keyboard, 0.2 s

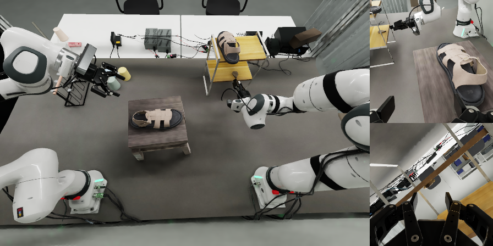R 358 743 609, -5 22 97, -76 -64 11, 57. L -271 537 405, 78 63 -7, -9 0 -100, 88. Camera 932, 2 92 40, 100 -2 0

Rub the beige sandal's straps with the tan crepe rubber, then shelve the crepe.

R> d1 r3 w4 k1 q2 l8 z3
